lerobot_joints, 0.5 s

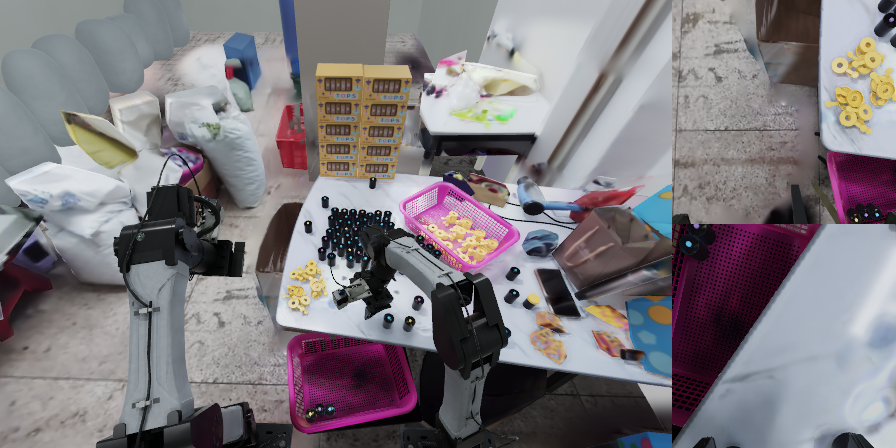R joints 23 110 85 -67 -19 -95, 301 -40 88, -16 29 -94, 89 46 0, 63. L joints 14 76 99 -83 7 12, 276 276 318, 50 1 -87, 0 -100 0, 92. Camera -96 19 846, 68 2 -74, 3 -100 0
{"right_j1.pos": 23.0, "right_j2.pos": 110.4, "right_j3.pos": 85.3, "right_j4.pos": -66.9, "right_j5.pos": -19.3, "right_j6.pos": -94.9, "right_grip.pos": 68, "left_j1.pos": 13.9, "left_j2.pos": 76.3, "left_j3.pos": 98.8, "left_j4.pos": -83.2, "left_j5.pos": 6.7, "left_j6.pos": 12.0, "left_grip.pos": 100}

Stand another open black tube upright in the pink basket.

{"right_j1.pos": 16.4, "right_j2.pos": 119.0, "right_j3.pos": 96.0, "right_j4.pos": -68.8, "right_j5.pos": -21.7, "right_j6.pos": -93.8, "right_grip.pos": 69, "left_j1.pos": 13.9, "left_j2.pos": 76.3, "left_j3.pos": 98.8, "left_j4.pos": -83.2, "left_j5.pos": 6.7, "left_j6.pos": 12.0, "left_grip.pos": 100}
